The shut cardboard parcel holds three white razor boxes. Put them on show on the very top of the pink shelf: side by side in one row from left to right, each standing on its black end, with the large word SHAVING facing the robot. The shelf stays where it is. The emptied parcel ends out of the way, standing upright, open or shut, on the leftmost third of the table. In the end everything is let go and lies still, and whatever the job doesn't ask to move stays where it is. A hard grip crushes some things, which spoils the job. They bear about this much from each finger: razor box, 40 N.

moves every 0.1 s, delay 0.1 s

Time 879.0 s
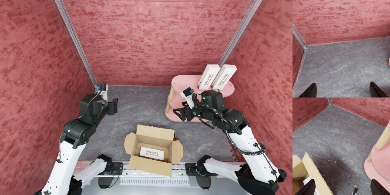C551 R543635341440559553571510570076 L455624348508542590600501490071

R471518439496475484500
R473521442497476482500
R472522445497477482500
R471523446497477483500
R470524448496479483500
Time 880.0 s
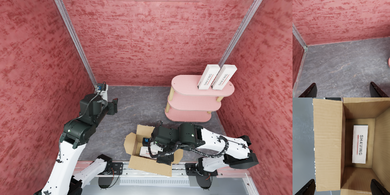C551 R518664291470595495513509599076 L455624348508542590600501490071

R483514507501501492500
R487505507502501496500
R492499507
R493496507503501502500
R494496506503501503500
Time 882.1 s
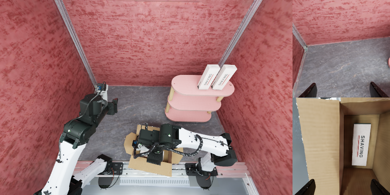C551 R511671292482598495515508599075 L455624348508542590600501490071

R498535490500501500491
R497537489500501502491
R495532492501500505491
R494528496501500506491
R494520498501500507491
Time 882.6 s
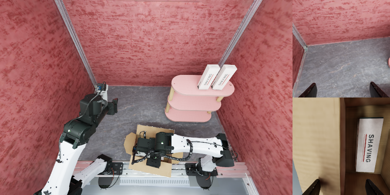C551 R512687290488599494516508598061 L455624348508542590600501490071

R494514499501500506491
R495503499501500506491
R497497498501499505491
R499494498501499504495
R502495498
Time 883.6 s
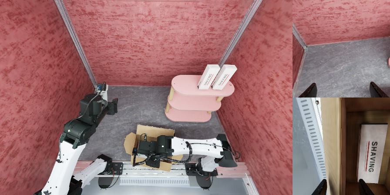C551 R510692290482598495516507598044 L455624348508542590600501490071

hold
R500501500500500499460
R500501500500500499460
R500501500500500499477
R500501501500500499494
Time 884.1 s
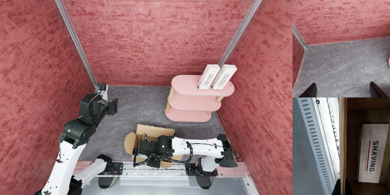C551 R510692289482598495516508598006 L455624348508542590600501490071

R500501501500500499495
R500501501500500500495
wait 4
R500490501
R501479502500498500495
R506476514500485500495
R511478526500470501495
R517487537500459500495
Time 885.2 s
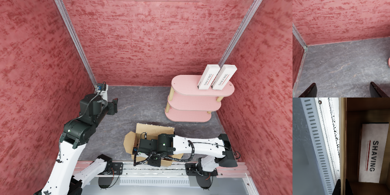C551 R511688291482598494510507599006 L455624348508542590600501490071

R521493538500452499495
R518494537499447500495
R516495536498444501495
R514496536497446501495
R513496534497449502495
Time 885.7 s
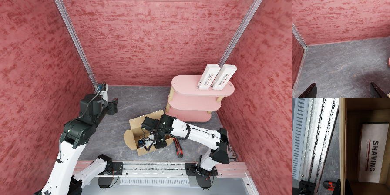C551 R518686311489599489463506592006 L455624348508542590600501490071

R510500525497456502495
R509503518496462502495
R505508507496473502495
R503512500496482502495
R501512496497490502495
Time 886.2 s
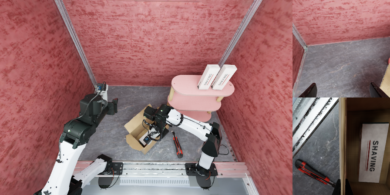C551 R521689323495599485427507569006 L455624348508542590600501490071

R500513495497494502495
R498506496497496502495
R498503495497497502495
R498502495497498502495
R498502495497498502495
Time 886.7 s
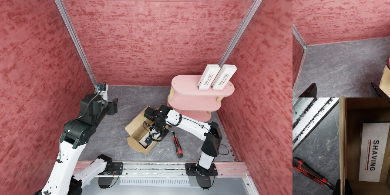C551 R522692323496599484424508565006 L455624348508542590600501490071

R498502495497498502495
R499502495497498502495
R499501495497499501495
R499501495497499501495
R498501495497499501495
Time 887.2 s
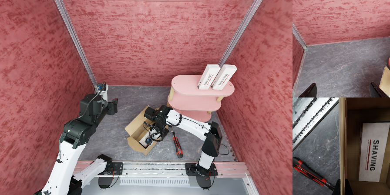C551 R522692323496599484424507564006 L455624348508542590600501490071

R498501495497499501495
R499501495497499501540
R499501496497499501540
R500500497498499500540
R502499500500500499532
R503499501501501498525
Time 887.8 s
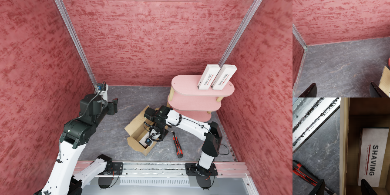C551 R520693322493598481422507563050 L455624348508542590600501490071

R503499501501501498510
R503499501
R503499501
R502499501
R502499502
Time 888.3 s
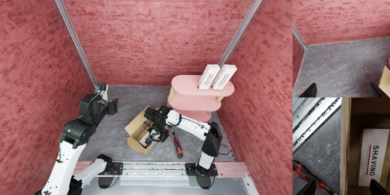C551 R521693322493598480422507563075 L455624348508542590600501490071

R501499502
R500487502503501502500
R500476501504501505500
R497452502506507511500
R496432503508513516500
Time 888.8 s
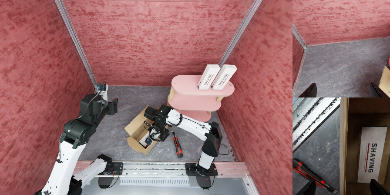C551 R520690322493598483423505563075 L455624348508542590600501490071

R491437506506532514500
R488455508501549510500
R485479510494562505500
R481490513491569503500
R476490515492572504500
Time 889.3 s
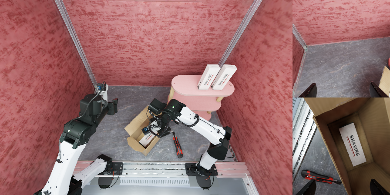C551 R517671325476597495459494591075 L455624348508542590600501490071

R474490518493573505500
R475492518493574506500
R477493518494575507500
R481495516494575509500
R484497514494576510500
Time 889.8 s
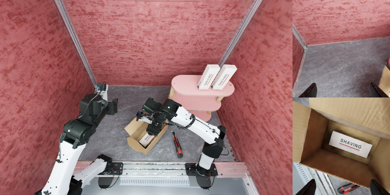C551 R511669328476597506534503594075 L455624348508542590600501490071

R488499513495576512500
R488500513496576513500
R489502512497575514500
R490504511498575514500
R491506511498572514500
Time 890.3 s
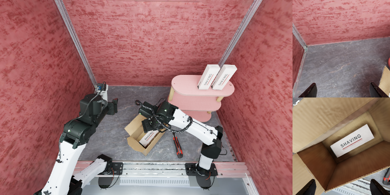C551 R509669329482597518596514524075 L455624348508542590600501490071

R492507511499568513500
R493506511500559511500
R494504510500550510500
R495501509501537508500
R496498508502528507500
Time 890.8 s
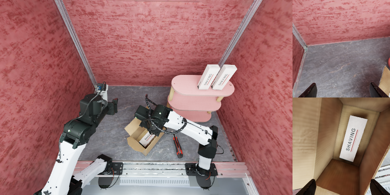C551 R508673330489597524586521453075 L455624348508542590600501490071

R496497507503517504500
R496498506504510503500
R496499506504505502500
R497499505504503501500
R497499506504502501500
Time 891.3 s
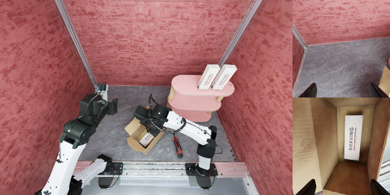C551 R508672330490596525575523438075 L455624348508542590600501490071

R497499506504501501500
R496499505503500501500
R496500504
R496500503
R497501502
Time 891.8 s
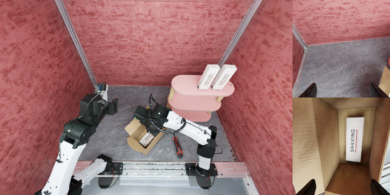C551 R508672331491596528574525438075 L455624348508542590600501490071

R498501501
hold
hold
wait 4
R501512501497500495500
R502524503495501491500
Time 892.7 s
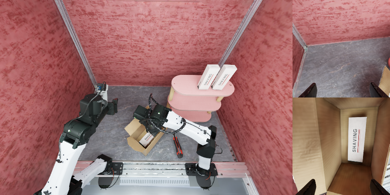C551 R507672332490595528574526438075 L455624348508542590600501490071

R503541504492501486500
R505550505491501485500
R506555502492501487500
R507557501493501491500
R503556501495500495500
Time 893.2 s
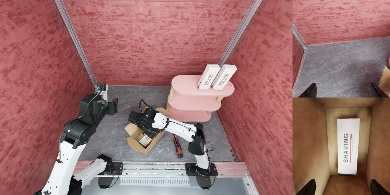C551 R507691332508598521577507436075 L455624348508542590600501490071

R499555502496500497500
R496551504497501499500
R497548503497501499500
R498540503
R497532503
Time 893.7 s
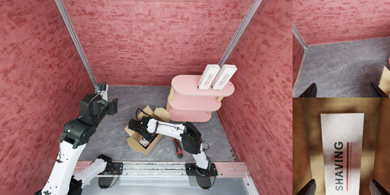C551 R508713332515597517577499437075 L455624348508542590600501490071

R497523503498501503500
R498518502498501502500
R499511502
R501506501
R502503500
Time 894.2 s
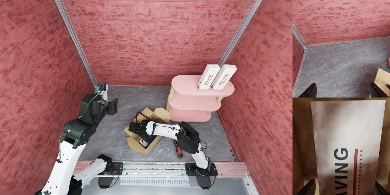C551 R507721333514597518577501437075 L455624348508542590600501490071

R502502500
R503502500
R503502500
R503502500
R503501500
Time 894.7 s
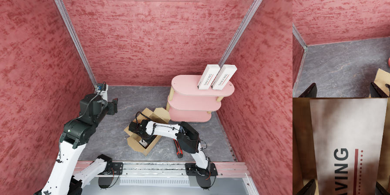C551 R507721333513598517577501436075 L455624348508542590600501490071

R503501500
R503501500
R503500500499500499495
R503500499500500499495
R502500499500500499491
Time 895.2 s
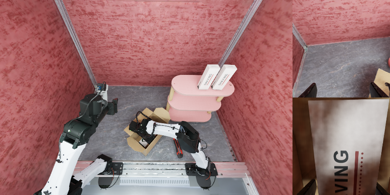C551 R507721333512598516577501436072 L455624348508542590600501490071

R502500498500500499491
R502500498500500499491
R502500498500500499491
R502500498500500499491
R502500498500500499491
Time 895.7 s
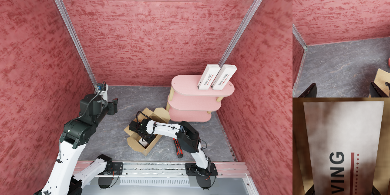C551 R507721333512598516577501436057 L455624348508542590600501490071

R502500498500500499491
R502500498500500499495
R502500499500500499495
R502500499500500499495
R502500499500500499506
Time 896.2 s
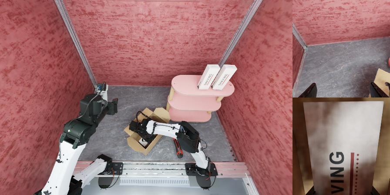C551 R507721333512598516577501436055 L455624348508542590600501490071

R502500499
R503500500
R503500500
R502500500
R502500499
R502500499
R502488500 L500500500500500500495
R502477500 L500500499500500500495
R502453500500500500500 L500500500500500500491
R498431502502500503500 L500500500500500500491
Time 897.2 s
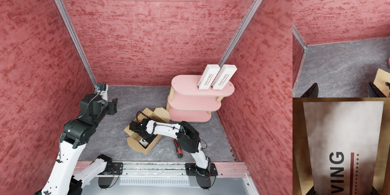C551 R508721333514598515577498436055 L455624348508542590600501490067

R490413505504500508500 L499500500500500500491
R490403505505500510500 L500500500500500500491
R493398503509500516500 L500500499500500500491
R497398501512500520500 L500500499500500500491
R501398503517497523500 L500500500500500500494
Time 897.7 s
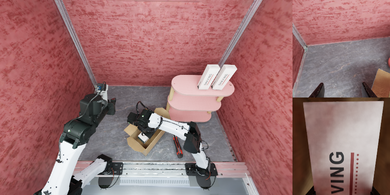C551 R507697333513598516577500436055 L455624348508542590600501490051

R497396509522495525500
R495402518531486522500
R494408526539478516500
R494414533546473511500 L507504496497502501500
R492414539550470510500 L514508492495505501500
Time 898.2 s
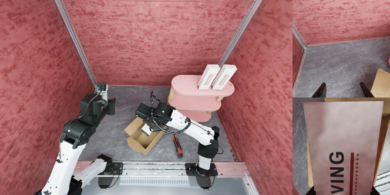C551 R512664336491591540582529451055 L456624348509542590600501490045

R494410540553471508500 L529517483489509503500
R495401539556472508500 L538525477484511504500
R510393534557479505500 L547532471479513506500
R524388527558487503500 L547539468476513508500
R541389518556498500500 L548543465475513509500
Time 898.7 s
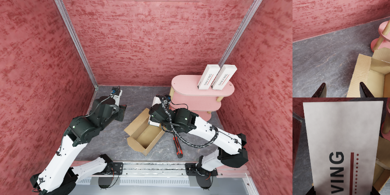C551 R516648343475568569593537498055 L471629342524553581596501471045

R554392510553506498500 L548544464474513510500
R560396504549511498500 L549543463474513510500
R562401499546514498500 L550541461474514509500
R558408496542514501500 L552542460473516509500
R554414494538513503500 L553543460472517509500
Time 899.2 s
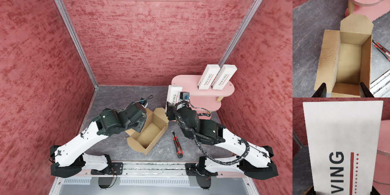C551 R539624347482523596598510516055 L498646328533580550584499446045

R551418493535512505500 L544548475474512513500
R552419492533511506500 L534552487476508517500
R554422500532510506500 L520548498481504518500
R558423508532510507500 L510541503486502517500
R546434522528505509500 L500527503490501513500
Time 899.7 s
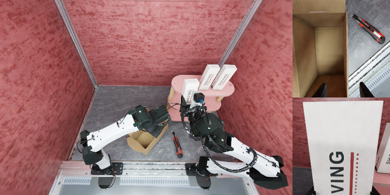C551 R556611348497493600600491502055 L517665324523595521577496436045

R527444531524499509500 L496517501493501510500
R509456545520493510500 L493509498495501508500
R497463557518489510500 L491505496496501506500
R493470558516487511500 L490504496496501506500
R494468549516486514500 L490504496497501505500
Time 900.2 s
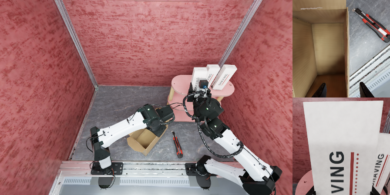C551 R568614372510489599598485489055 L519670326517597517577497436045

R497463528518487516500 L491504496497500505500
R498474520514489514500 L491505496497500505500
R496481510513491511500 L492505496497500505500
R495489505512492508500 L494504498498500503500
R495495501511494506500 L497502499
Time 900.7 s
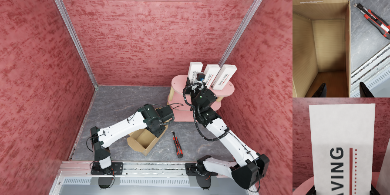C551 R570617386505488599600493494055 L517670325515598515577498436045

R494500500509494504500
R494503501506495503500
R493506502503495501500
R493506503501495500500
R493505504500495500500
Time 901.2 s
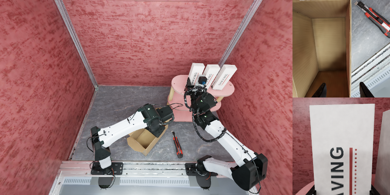C551 R571617385505479598600500495055 L517671325513598514577499436045

R492506505499495500500
R492506505499496500500
R493505505499496500500
R493506505499496500500
R493506505499496500500
R493506505499496500500
R495495503499496500500
R498485501499496500500
R496482502505496499500
R494480502511496499500
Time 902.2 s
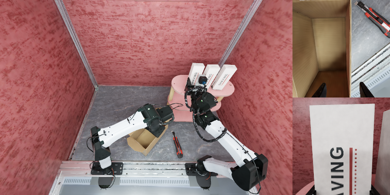C551 R571617385504479598600500496055 L517671325513598514577499436045

R493483502515497500500
R493486502516497500500
R494492500514497500500
R494498500510496500500
R494502500507496500500
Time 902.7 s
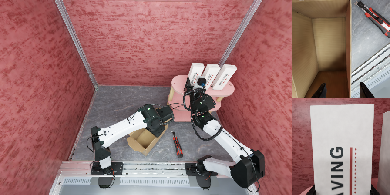C551 R570617386504472596600500496055 L517671325513598514577499436045

R494505502505497499500
R494505503503497499500
R495505504
R495505505
R494505505
